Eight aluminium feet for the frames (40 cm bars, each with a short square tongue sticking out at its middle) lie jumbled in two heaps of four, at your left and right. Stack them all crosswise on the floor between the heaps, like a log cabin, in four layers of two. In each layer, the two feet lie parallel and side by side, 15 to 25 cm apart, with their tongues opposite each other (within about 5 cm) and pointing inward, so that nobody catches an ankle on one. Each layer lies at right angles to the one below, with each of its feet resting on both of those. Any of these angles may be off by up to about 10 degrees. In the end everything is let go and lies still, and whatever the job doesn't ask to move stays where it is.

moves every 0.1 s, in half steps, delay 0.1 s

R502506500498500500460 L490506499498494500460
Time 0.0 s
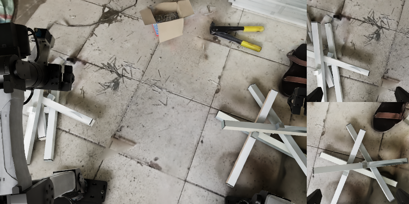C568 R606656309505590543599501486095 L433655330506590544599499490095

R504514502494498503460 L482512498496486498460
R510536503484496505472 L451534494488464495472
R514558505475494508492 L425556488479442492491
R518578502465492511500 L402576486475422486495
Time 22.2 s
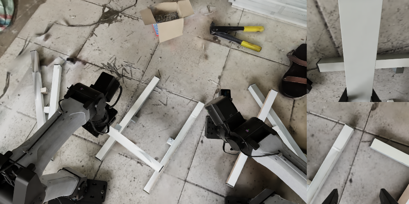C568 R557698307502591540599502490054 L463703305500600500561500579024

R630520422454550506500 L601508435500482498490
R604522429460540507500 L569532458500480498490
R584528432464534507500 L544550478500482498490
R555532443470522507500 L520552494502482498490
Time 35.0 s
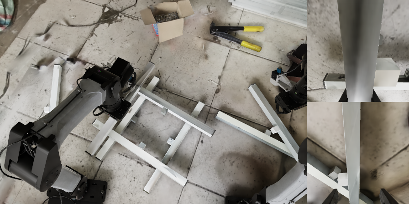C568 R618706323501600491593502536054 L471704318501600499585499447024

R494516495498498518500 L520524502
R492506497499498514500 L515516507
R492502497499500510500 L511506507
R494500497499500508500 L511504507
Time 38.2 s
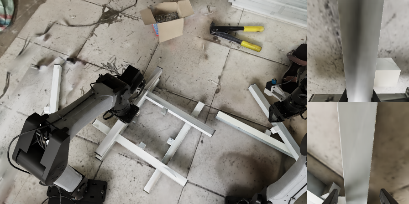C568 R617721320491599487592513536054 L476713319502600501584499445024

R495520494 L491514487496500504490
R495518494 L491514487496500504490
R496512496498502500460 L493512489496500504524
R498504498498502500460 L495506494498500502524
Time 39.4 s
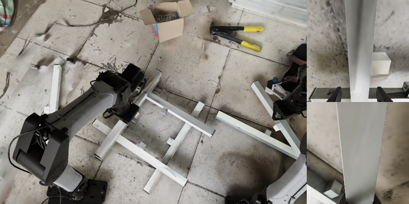C568 R617718321491599486593513533024 L476708319501600500584499445053

R366392528511534491490 L376424507498472502514
R345422536511544493490 L354452507494468503500
R341450538511554493490 L352472511496472502500
R345464540511560493490 L357482513498474500500
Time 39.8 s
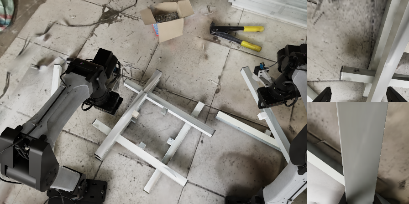C568 R595706327495600491597507524024 L458698323501600501593500463073

R348466527513566493490 L361484514500476500500
R349468519515568493490 L363484514500478500500
R353476491513570493490 L365484518500478500500
R355476472512572495490 L366484526502478500500
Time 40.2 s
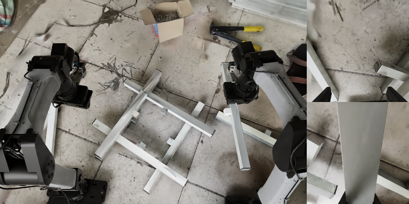C568 R567704329497600494600503501024 L434698326500600500598500483073

R369478449512570495490 L368492528500478500500
R381478430510568497490 L370496525500478500500
R399478424510562497490 L387514522500482500500
R408474432514560499490 L403528518502484500500
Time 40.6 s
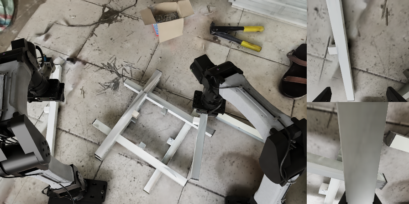C568 R543706318500600494597498475024 L412698331500600499600500500073

R423482446514552501490 L441546515502492500500
R436492455514548501490 L467556517
R458500476512538503490 L487552513506502501500
R471504490512532503490 L493548507
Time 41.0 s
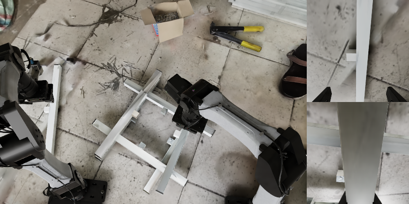C568 R529707306501600494589496455024 L402706331500600498600500507073

R486498505514522503490 L493530511506502499500
R493494511512514503490 L493516513506502499500
R497488512512508503490 L495506510
R499484512512504503490 L496504504
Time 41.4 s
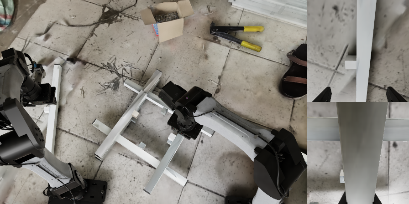C568 R527710304501600496584497446024 L402711332499600499600501507073

R501482512510502503490 L498504502
R501480512510500501490
R501478512510500501490
R501478510510498501490
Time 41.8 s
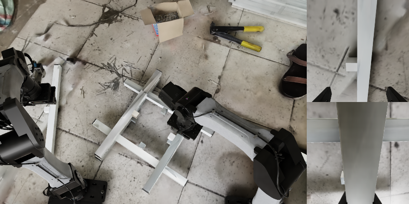C568 R527711304500600496583498445024 L402711333499600500600501506073

R501478510510498501490
R499480508508498503490
R499486506
R498492504
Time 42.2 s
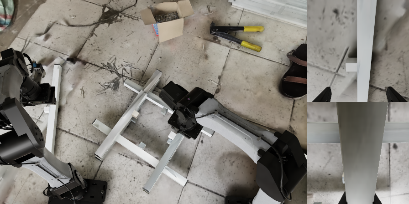C568 R527709305500600500583500445024 L402712333500600500600500506073

hold
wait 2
R498510504 L500522498
R498518504 L500542498500500502500
R499532506 L500568498
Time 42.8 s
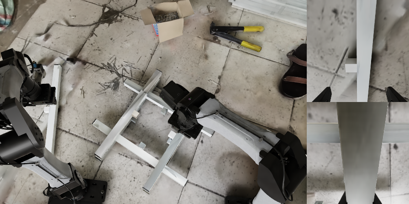C568 R527708305499600501584501445024 L402713332500600500600500506073

R500546504 L497580506
R504548500 L493566513505500506500
R504544500496502496490 L490546519506500505500
R504536500494502497490 L490518521509500507500
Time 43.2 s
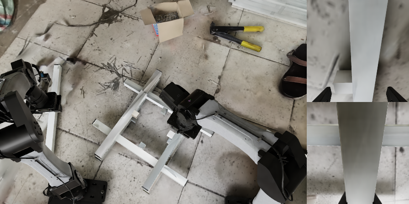C568 R526711306497600503584504445024 L403726330502600497600498506073

R506532497494502495490 L490504519507500507500
R508532495494502495490 L493500511505500506500
R510530495492502495490 L496498504
R509530493491502493490 L496498502
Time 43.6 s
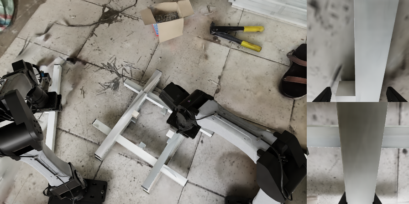C568 R525711307497600504584505445024 L402727332500600500600500506073

R509530493491502493490
R507526491494500495524 L498498502500500502460
R508516495496500496524 L498498502500500502460
R502504498498500500520 L498498502500500502460
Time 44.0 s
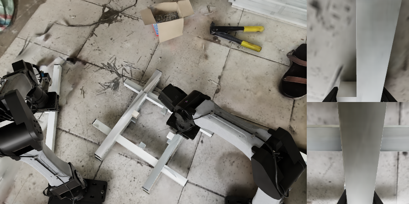C568 R526715306499600501584501445037 L402727332500600500600500506050

L500498502500500502460
R500490500 L500484502500500500460
R500478500 L500470500500500500460
R500438500500498500500 L500424502
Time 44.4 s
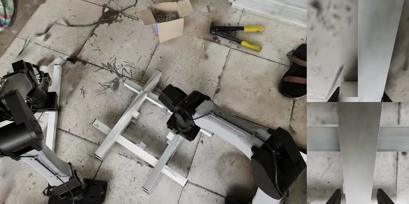C568 R526715306500600500584500445047 L402727332499600500600501506045

R500398500500496500500 L500380502
R540388499500474502506 L522342504504492502490
R585398487500452500506 L548326498504486502490
R634428474498434496500 L607364483500474498490
